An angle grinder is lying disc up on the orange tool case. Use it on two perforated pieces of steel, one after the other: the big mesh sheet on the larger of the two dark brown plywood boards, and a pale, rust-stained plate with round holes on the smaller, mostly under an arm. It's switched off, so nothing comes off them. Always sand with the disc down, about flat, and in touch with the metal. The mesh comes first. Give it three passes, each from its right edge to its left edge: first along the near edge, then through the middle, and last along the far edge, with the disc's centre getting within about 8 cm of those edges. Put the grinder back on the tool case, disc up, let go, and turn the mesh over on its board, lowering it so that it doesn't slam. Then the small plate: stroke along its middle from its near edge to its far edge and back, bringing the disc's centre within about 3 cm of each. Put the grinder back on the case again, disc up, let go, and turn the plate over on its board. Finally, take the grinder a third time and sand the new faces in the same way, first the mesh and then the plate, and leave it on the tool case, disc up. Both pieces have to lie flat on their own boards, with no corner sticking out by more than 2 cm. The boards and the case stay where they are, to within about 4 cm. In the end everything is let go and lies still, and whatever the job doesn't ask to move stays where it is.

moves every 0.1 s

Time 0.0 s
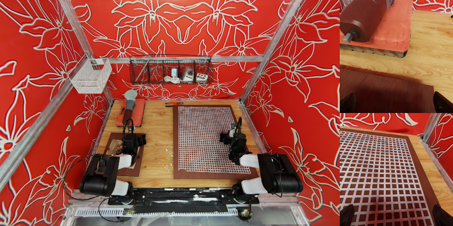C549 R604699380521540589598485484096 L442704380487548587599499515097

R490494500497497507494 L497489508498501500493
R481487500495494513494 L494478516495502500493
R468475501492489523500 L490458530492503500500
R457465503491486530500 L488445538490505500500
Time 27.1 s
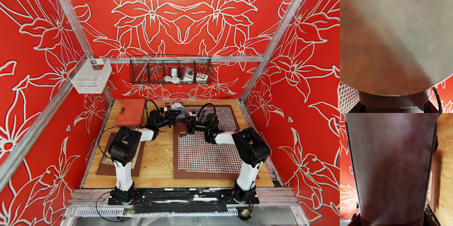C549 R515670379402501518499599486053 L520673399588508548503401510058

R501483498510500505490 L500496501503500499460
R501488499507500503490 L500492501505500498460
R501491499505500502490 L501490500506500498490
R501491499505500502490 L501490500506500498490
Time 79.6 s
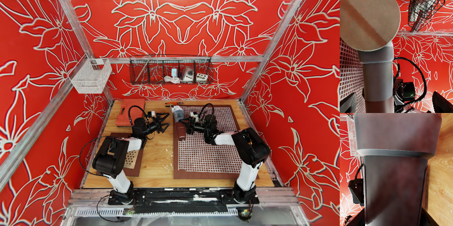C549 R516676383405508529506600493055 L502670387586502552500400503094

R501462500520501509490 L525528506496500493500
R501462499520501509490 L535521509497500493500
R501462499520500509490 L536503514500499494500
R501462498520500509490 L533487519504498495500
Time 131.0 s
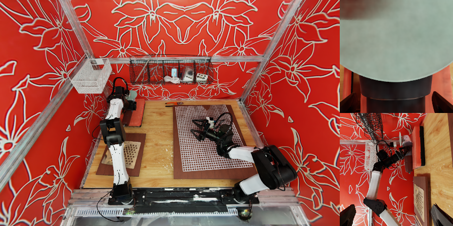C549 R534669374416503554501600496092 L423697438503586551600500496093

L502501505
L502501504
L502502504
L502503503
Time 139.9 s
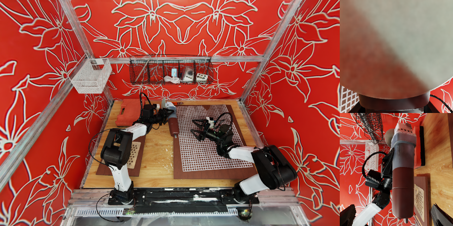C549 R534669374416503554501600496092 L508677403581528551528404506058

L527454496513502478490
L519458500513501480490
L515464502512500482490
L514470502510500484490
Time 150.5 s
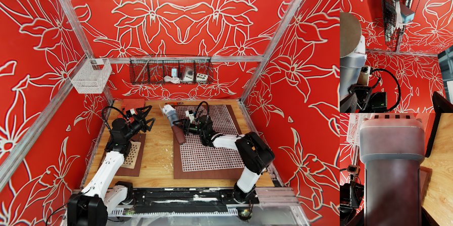C549 R507670377406511531518597519055 L479637373566499575494400504094

R483444482528489506490 L472539496482490516500
R482444481528489506490 L473538495482490515500
R481446480528488505490 L470542496479489515500
R479446479529488504490 L463538494479487515500
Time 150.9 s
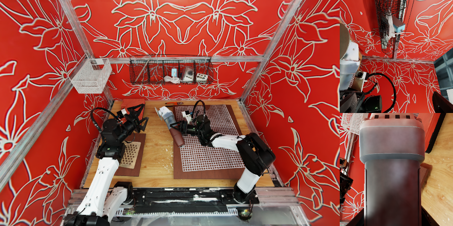C549 R503671373405516526523593528055 L471630369558500582493400504094

R482445482527489506490 L471539496480490515500
R481445482527488507490 L473538495481491514500
R481446483527488507490 L472539497480491514500
R479446482527487506490 L466534496481489514500
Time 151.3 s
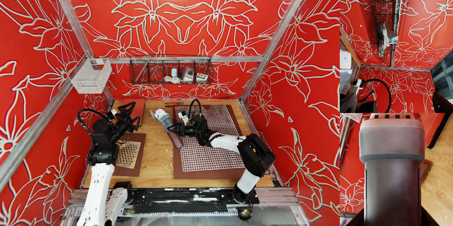C549 R500671369404521521527589537055 L462622366548500588493400504094

R480446483525488508490 L472534496482491513500
R479446481525488508490 L474532495482492513500
R477446480525487508490 L472533495481491512500
R476446481525487507490 L467528495481490511500
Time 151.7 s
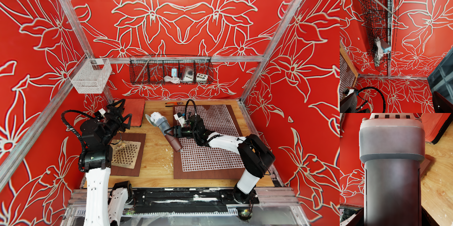C549 R496672364405526515530584546055 L453613362537499593495400501094

R478445484524488509490 L474533497481493511500
R476446483524488508490 L476532497481494510500
R473449481525487507490 L475532497481494509500
R473450482523488507490 L474530498482493509500
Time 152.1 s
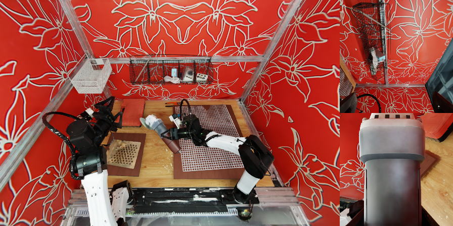C549 R491672360406531511532576556055 L446605357527497596498400497094

R467453478524486506490 L482539503481496508500
R463456476525485505490 L490549508479500506500
R458460475525484504490 L493555512478501505500
R454465474525484503490 L493554512479501505500
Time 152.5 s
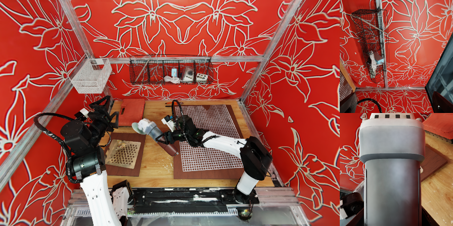C549 R484669353408538507532564570055 L444603356524497597499400498094

R452472475523484502490 L493552512480501506500
R451481477522485500490 L492551512481501506500
R451489479520487498490 L493548510482501505500
R452493480519488497490 L496541505484501505500
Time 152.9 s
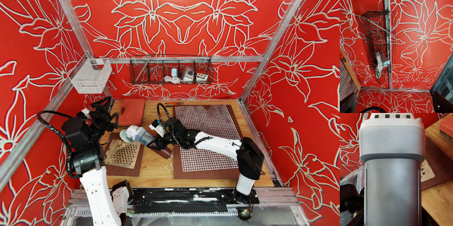C549 R473669345412547503528546584055 L442608359524505597500400505094

R452493480518488497490 L500534500487501505500
R451490479517488497490 L501528498490501504500
R452494480517489496490 L501522498492501503500
R453498481517490495490 L501518498494501502500
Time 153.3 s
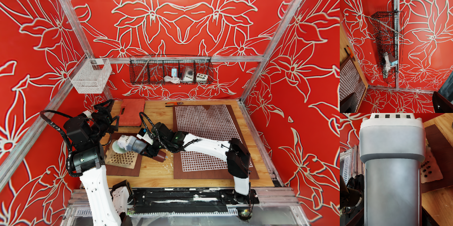C549 R463676338421562503525527593055 L442613359525512596503401511094

R463494487513492499490 L501513498495500501500
R467499489511493498490 L501508499497500500500
R470500490510494498490 L500504500
R468499491509494498490
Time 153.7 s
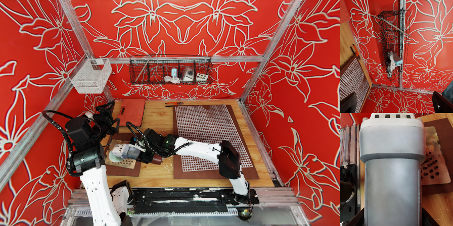C549 R458681334430571506520512597055 L442616359525516595504401515094

R471494496507496502490
R472492493505496503490
R474491491504496504490
R473490491503496504490
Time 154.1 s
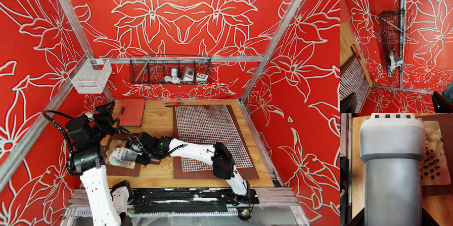C549 R456685333436577509518503598055 L442616359525516595504401515094

R473489491502496505490 L499498500
R474490491501496505490 L499498500
R476491492501497505490
R477493492501497504490
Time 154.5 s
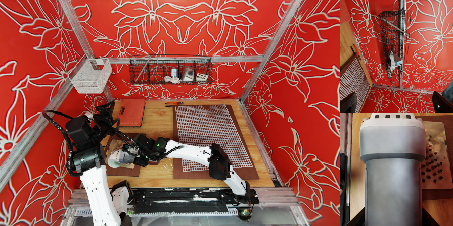C549 R453686331439579510514498599055 L442616359525516595504401515094

R477494492501498504490
R478492493499498505490
R480490494498499507490
R481488495497499508490
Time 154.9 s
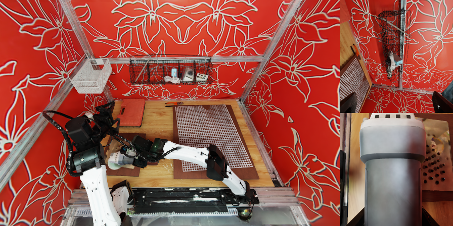C549 R452688331442580511512496599055 L442616359525516595503401515094

R482487495497500508490
R481486496497500509490
R481487495497500509490
R482487496497500509490
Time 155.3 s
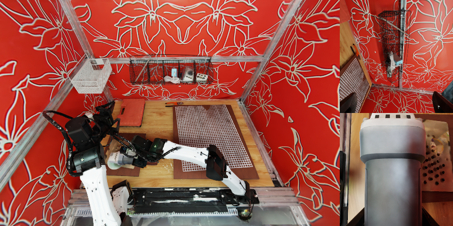C549 R452687331441580511512496599055 L442616359525516595503401515094

R483488496497500508490
R485489496498499507490
R488490498499499507490
R491492500500499506490
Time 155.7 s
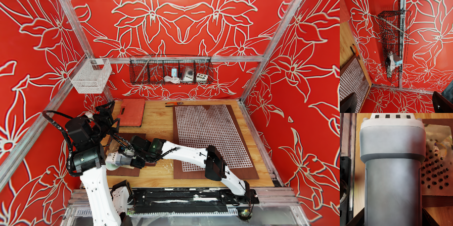C549 R450686329439579508512499599055 L442616359525515596503401515094

R492493502501500505490
R493493504502500505490
R493493504502500505490
R493493504503500505490
R494507500502499504490
R494521496500499502490
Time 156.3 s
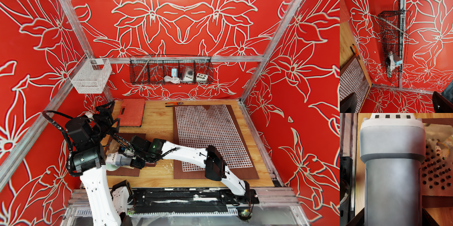C549 R450688328440579507512500599055 L442616359525515596503401515094

R494532494
R493534493501498502490
R492530495502498503490
R492525497502499504490
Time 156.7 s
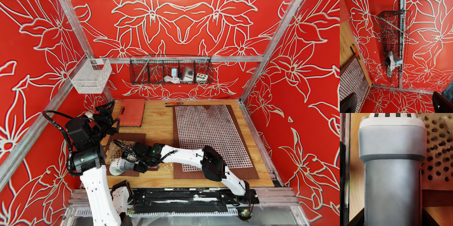C549 R452699326444582505512501599055 L442616359525515596503401515094

R499526498501499499490
R509531497500500494490
R513530510500504493490
R515531522500508493490
R517531534500513493490
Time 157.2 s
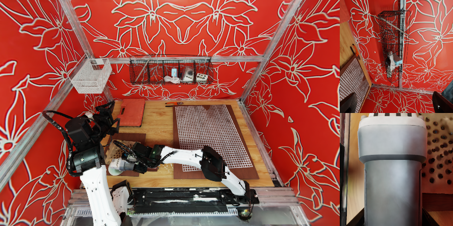C549 R451700326442581506511501599055 L442616359525515596503401515094

R518531544501516493490
R520532556501520493490
R520532564502523493490
R520531568503524492490
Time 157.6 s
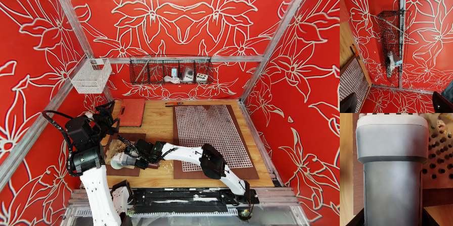C549 R453701335443581509521503598055 L442616359525515596503401515094

R519530569504525492490
R518526568504524492490
R520524566503523491490
R521522562503521491490
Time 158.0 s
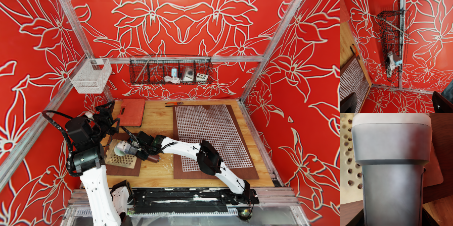C549 R453702349445581519536503593055 L442616359525515596503401515094

R522522558503519491490
R520521543503515491490
R518520529503511492490
R516515508502506492490
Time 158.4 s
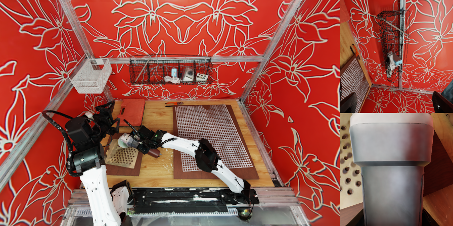C549 R455703358448582524545502589055 L442616359525515596503401515094

R513509492502501492490
R511507480501498491490
R512504471501495491490
R512504461500491490490
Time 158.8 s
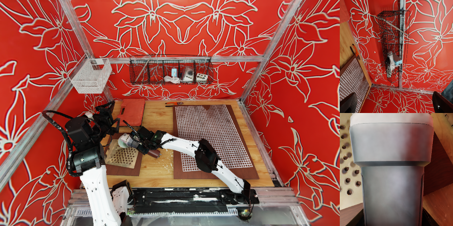C549 R455703358449582526545500589055 L442616359525515596503401515094

R511503449498487490490
R509504441497483490490
R508504437497481490490
R508504437496480490490
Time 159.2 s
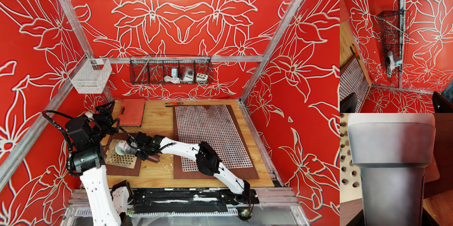C549 R454703346450584520535498594055 L442616359525515596503401515094

R509505439496480490490
R510505441496480490490
R510503444496481490490
R511503449497484490490
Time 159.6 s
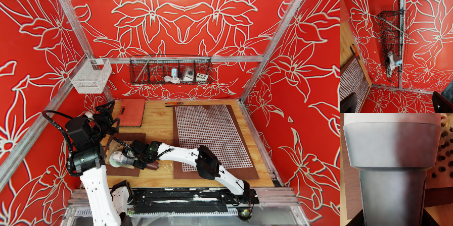C549 R452703333451586511520499598055 L442616359525515596503401515094

R511503452497485490490
R510499463497488491490
R510494472498491493490
R501471484499493500490
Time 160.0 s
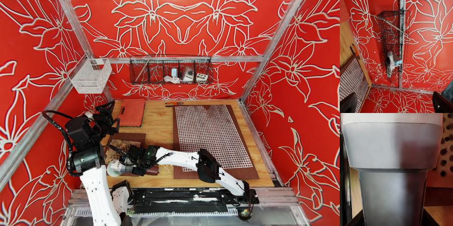C549 R452702323454589505512501599055 L442616359525515596503401515094

R491450495501496507490
R490435503503498509490
R490431506503499510490
R496455506503499506490
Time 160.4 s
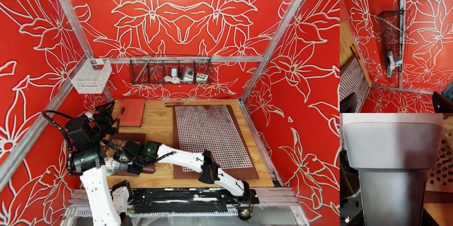C549 R449682320445584504508500600055 L442616359525515596503401515094

R503486504
R508515503499499493490
R511525503499500490490
R500500500500500500490
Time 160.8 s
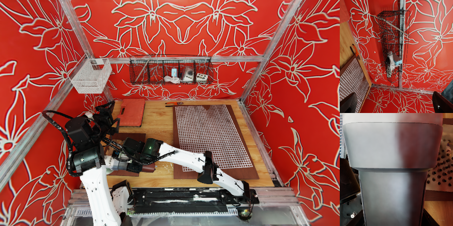C549 R450680320448585503508501600055 L442616359525515596503401515094

R500500500500500500490
R496492501501500503490
R496490501501500504490
R496490502501500504490
R496490502501500504490
R496490501501500504490
R496490501501500504490
R496491501501500504490
R496491501501500504490
R496491501501500504490
R495491501501500504490
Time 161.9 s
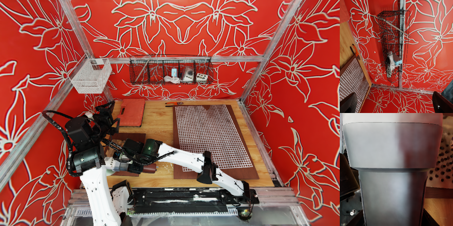C549 R451682320450587502508502600055 L442616359525515596503401515094

R495490501501500504490
R495489502501500505490
R495489502501500505490
R503487507495502508490
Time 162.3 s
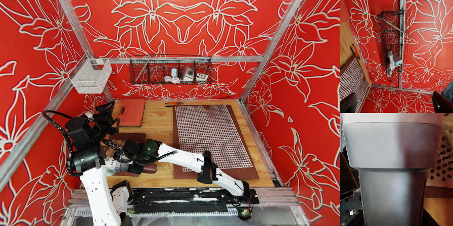C549 R452684319451587502508502600055 L442616359525515596503401515094

R511482513490504512490
R516475521486507518490
R513467530485510523490
R505462536486511527490
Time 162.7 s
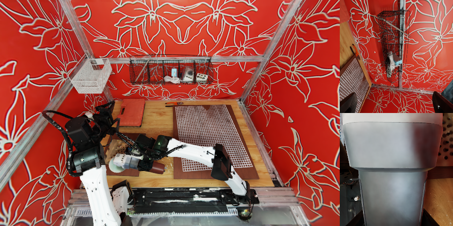C549 R463684324448585494517517597055 L442616359525515596503401515094

R499462535486510529490
R498466529485507529490
R501471523484505527490
R503474519484503526490
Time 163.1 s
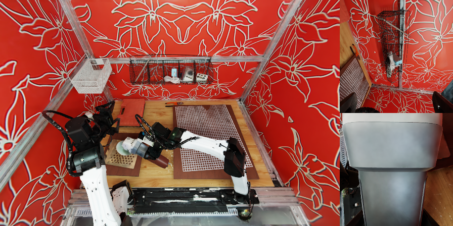C549 R470680335434575495528531591055 L442616359525515596503401515094

R504474518484503526490
R505472520485503527490
R505468522486503528490
R506465524487502529490
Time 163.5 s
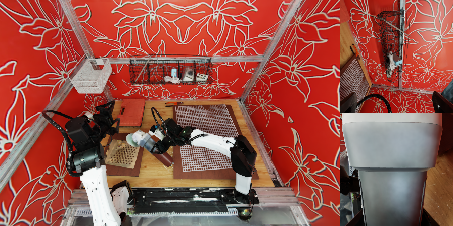C549 R479681344424565493537552577055 L442616359525515596503401515094

R506462524489502529490
R507462523490501529490
R508463522490501529490
R508464521491500528490 L511510505500504500500
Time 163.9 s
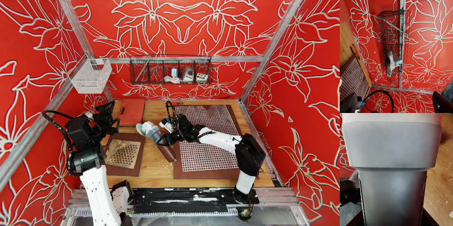C549 R487679353415552497540568561055 L442616359525515596504401515094

R508466520492499527490 L522519510501508499500
R502467514497497524490 L522522512501508499500
R502467512499496523490 L522525514501508498500
R502467510500496522490 L522523516502508498500
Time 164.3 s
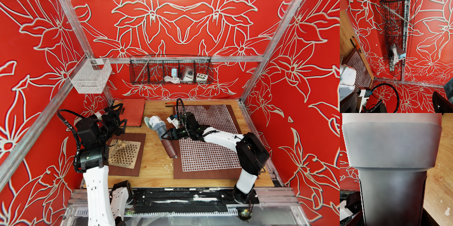C549 R493678360410543501538580547055 L450623362535515593505401515094

R504467510501496522490 L528525517503510498500
R507468513501497522490 L529526518503511497500
R509468517502499522490 L529526519503510497500
R510469519503499521490 L529524519504510497500
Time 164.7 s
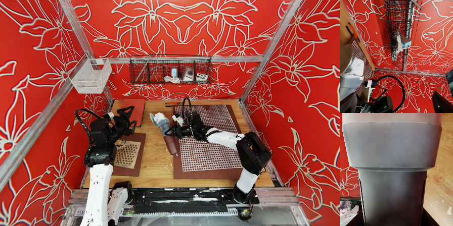C549 R497676365406534505533588534055 L460631366547513587505401512094

R511469519504500521490 L530525519504510497500
R511469518504500520490 L530526519504511497500
R511470517505500520490 L529525518504511497500
R511472517504501519490 L530522516505511497500
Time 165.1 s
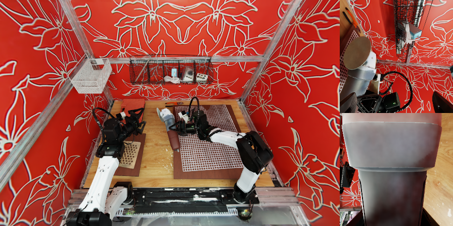C549 R503674371404526511528593523055 L469641372556513582505401512094

R512473519504502519490 L532522515505512497500
R513475520504503518490 L534522514505513497500
R514477521503503517490 L534524514505513497500
R515479522503504517490 L535524513505514497500
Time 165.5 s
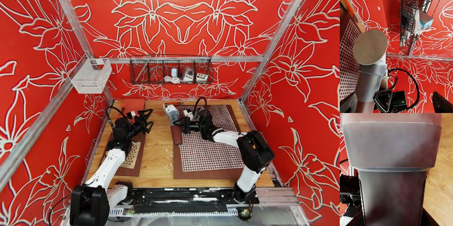C549 R509670377403515518517598509055 L480651378566510574505401509094

R514483522503505516490 L534523511505514497500
R514486522503505515490 L535522510505514497500
R513491521503505514490 L533521508505514497500
R512495520503504512490 L531519506505513497500
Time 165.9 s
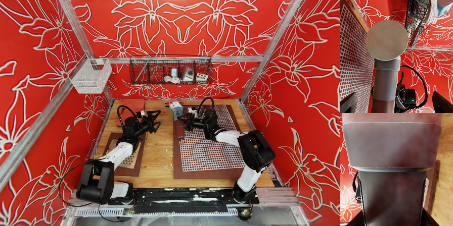C549 R514665381403506523506600499055 L490660384575508565504400507094

R509499519504504510490 L524515504504511497500
R505502516506504507490 L521510502504510497500
R502504513509503505490 L518506501504509497500
R500505511511503504490 L517504501503508497500
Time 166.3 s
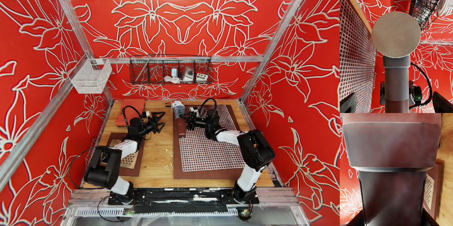C549 R516664383403503524502600493055 L495665386580505560503400505094

R500505511512503504490 L515503500503507498500
R500505512513503503490 L513502500502506498500
R500506513513504503490 L512504500501506498500
R500504512512504503490 L511506500500505498500
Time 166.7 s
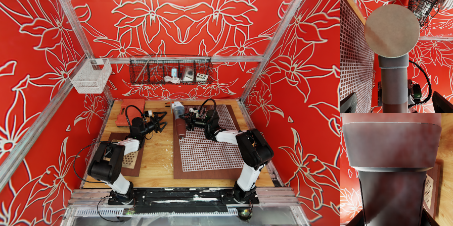C549 R515667383403504524502600492055 L498666387582503557502400502094

R500498510513503503490 L511507500500505499500
R501488507514503504490 L511506499500505499500
R502478503516502505490 L509504499500505499500
R501472500517500506490 L507503498499504499500
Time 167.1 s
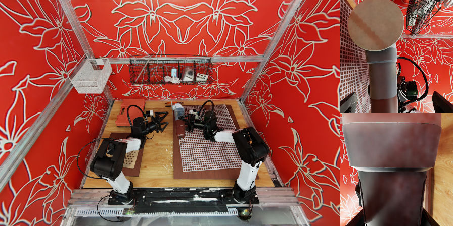C549 R516672386404507527504599490055 L499667387584502555502400501094

R500471498516499506490 L505503497499503499500
R499471496515499507490 L505504497499503499500
R499471496515498507490 L504504497498503499500
R499471496515498507490 L505505497498503500500
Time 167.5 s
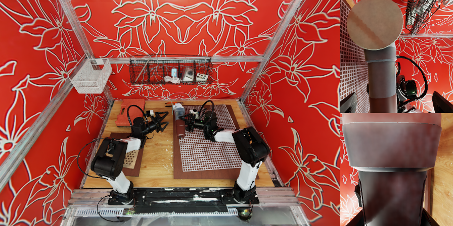C549 R516672386404507528504599490055 L500667387584501554501400500094

R499471496515499507490 L504505497
R499471496515499507490 L503504498
R499471496515499507490 L501503499
R499471497515499507490
